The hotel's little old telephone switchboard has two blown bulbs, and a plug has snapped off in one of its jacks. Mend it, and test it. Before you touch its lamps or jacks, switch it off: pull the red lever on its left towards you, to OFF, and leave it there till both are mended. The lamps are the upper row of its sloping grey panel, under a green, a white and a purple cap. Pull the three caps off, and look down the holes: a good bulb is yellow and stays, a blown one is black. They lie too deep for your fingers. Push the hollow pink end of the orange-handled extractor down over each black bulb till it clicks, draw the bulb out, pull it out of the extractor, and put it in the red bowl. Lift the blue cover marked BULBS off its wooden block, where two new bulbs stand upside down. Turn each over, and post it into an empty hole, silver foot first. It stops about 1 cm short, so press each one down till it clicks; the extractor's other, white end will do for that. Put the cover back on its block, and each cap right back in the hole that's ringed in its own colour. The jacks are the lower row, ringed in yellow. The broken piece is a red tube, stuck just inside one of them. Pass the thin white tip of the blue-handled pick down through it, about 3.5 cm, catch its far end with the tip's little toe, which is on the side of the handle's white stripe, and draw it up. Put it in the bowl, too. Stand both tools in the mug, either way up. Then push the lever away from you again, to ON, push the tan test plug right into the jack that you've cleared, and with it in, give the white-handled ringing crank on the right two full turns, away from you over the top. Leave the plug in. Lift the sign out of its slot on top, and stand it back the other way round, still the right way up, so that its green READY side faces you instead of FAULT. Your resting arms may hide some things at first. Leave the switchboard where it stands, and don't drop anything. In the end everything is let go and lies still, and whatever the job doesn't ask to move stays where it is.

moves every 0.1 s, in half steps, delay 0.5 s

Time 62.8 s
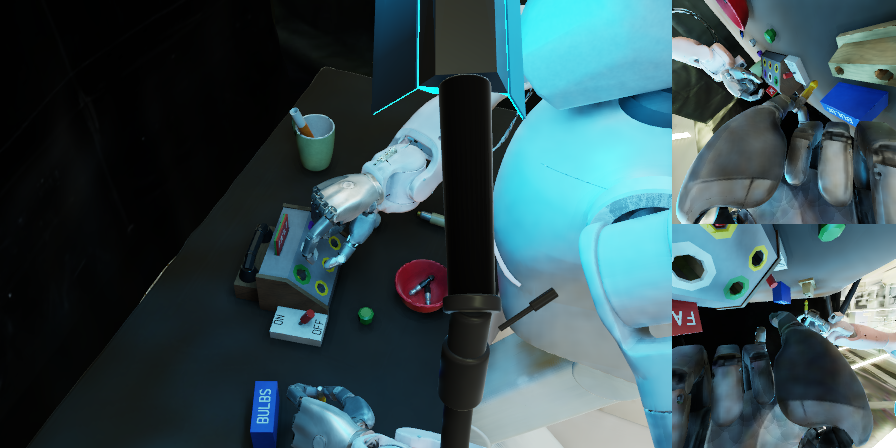C547 R493714429462563433585552502020e585667513 L495716376499555583401509493006e594678306

R502468486449502476505 L491460531548494487496
R502468486449502476505 L493460531548494487496
R500466486447502478500 L493460533547496485496
R502466486447500478500 L493460533547496485496
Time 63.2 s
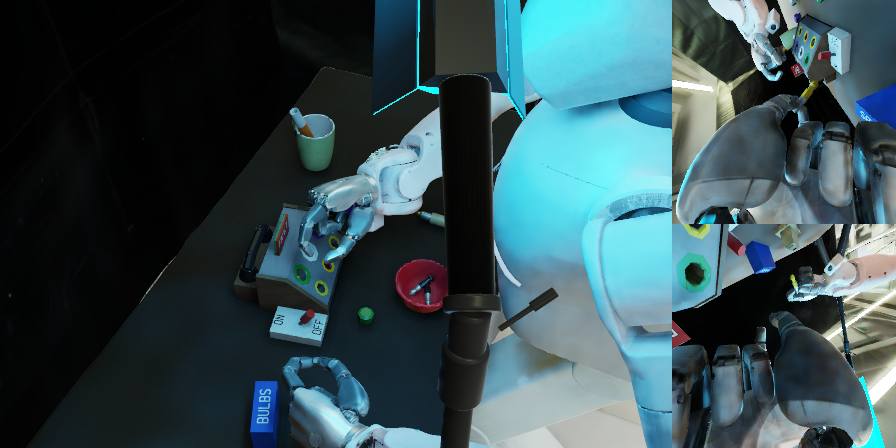C547 R493706427470537412593533483020e588673511 L493707383500521598403522495006e595685312

R502468486449500478500 L493462531548494487496
R502468486449502478500 L493462531548494487496
R502466486447502478500 L491460531547496485496
R500466486447502478500 L491460533547496485496
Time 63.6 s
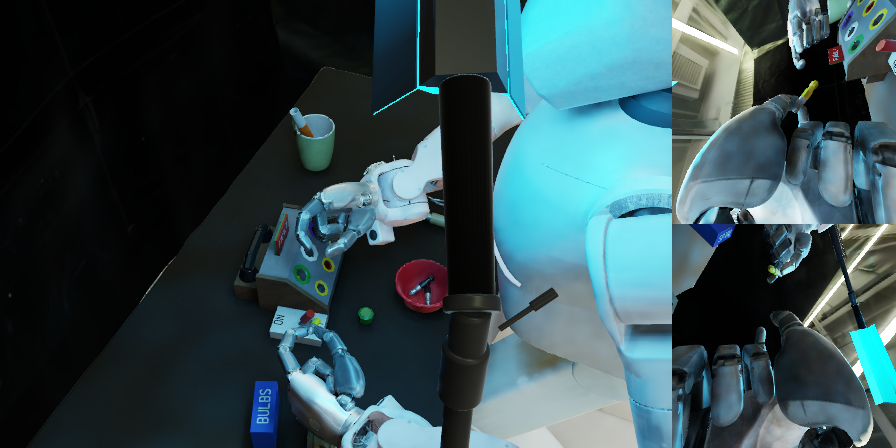C547 R493699424472504404596506473024e591681507 L491698390496484599406534502006e596692321

R495470477464502484500 L493460533548494487496
R491474468481500491500 L493460531549494485496
R494484483490500497500e504516476 L495478517526496492496
R499496496e508512487 L497496504
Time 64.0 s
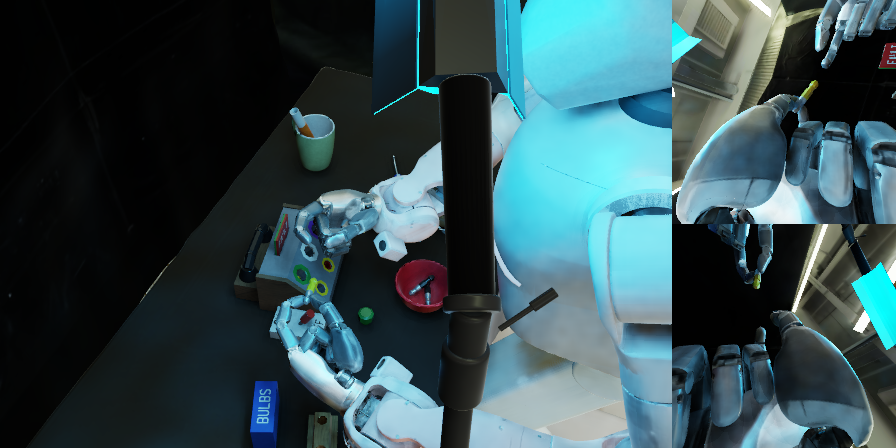C547 R494692421469470410594478475024e594687501 L489689396489450586410542513006e597698333

hold
hold
hold
R494492489502494498500
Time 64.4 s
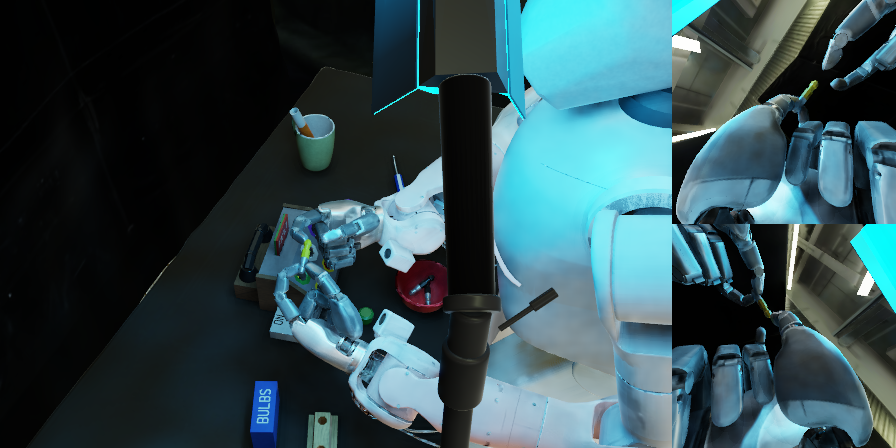C547 R492686416466457417592467479024e595692495 L488682402482428567413544523006e598702343

R487486476507490497500
R487486476504494499500
R491488478
R493490479
R493490481
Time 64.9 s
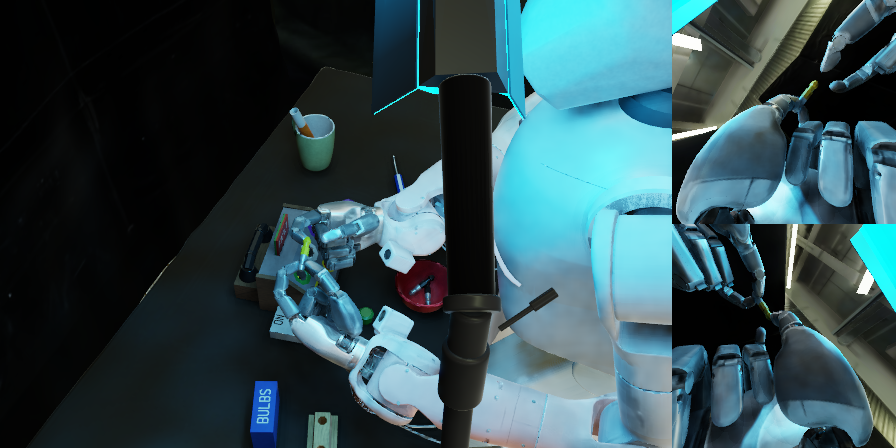C547 R492686415467457416592466481024e595692494 L488682402481428567413544523006e598702344

R496494489500498500475
R498500498500498500475
R500502500500500500495
R500500500500500500495
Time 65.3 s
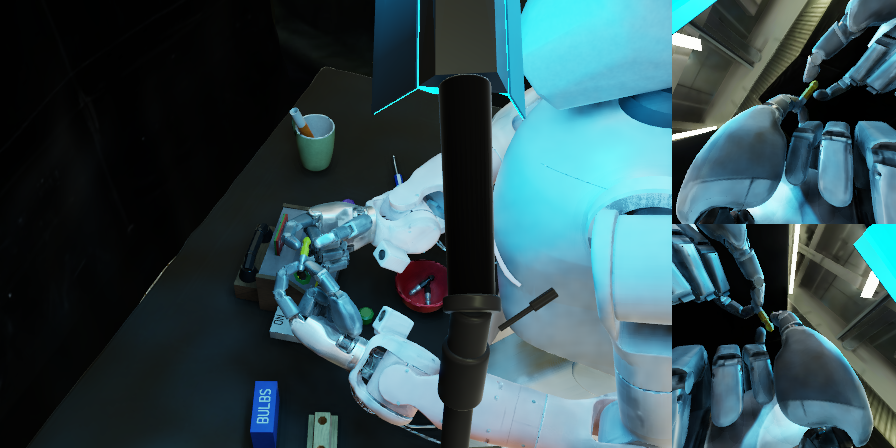C547 R490683410469459414592466483024e591691493 L488682402481428567413544523006e598702344

R500500500500500500495
hold
hold
hold
